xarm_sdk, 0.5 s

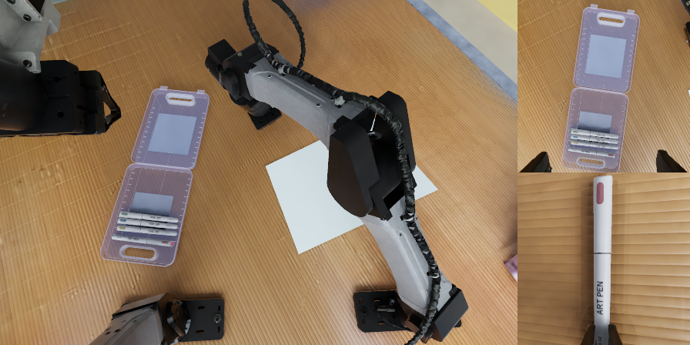R 460 20 17, 35 -30 -89, -87 -45 -20, 11. L 276 274 293, 44 -1 -90, 1 -100 2, 74. Camera 87 67 560, 36 -3 -93, -4 -100 1
right.set_servo_cartesian([460.1, 20.1, 17.1, -167.5, -24.6, -68.2])
right.set_gripper_position(97)
left.set_servo_cartesian([276.2, 274.3, 293.3, 178.8, -26.1, 0.8])
left.set_gripper_position(675)

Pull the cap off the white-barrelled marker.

right.set_servo_cartesian([397.3, -20.3, 97.4, -168.1, -13.3, -43.6])
right.set_gripper_position(0)
left.set_servo_cartesian([285.2, 220.2, 263.0, 193.4, -29.8, -36.2])
left.set_gripper_position(362)
